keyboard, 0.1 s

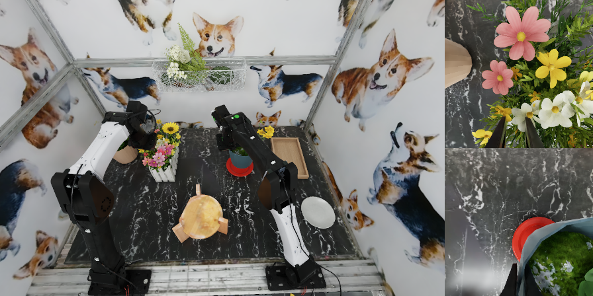R 28 636 538, -2 92 38, 99 -4 13, 8. L -323 615 524, -4 93 37, 100 7 -6, 20. Camera 794, 0 77 64, 100 0 0

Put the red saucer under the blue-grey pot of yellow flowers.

R> a1 x8 L> f4 w2 q1
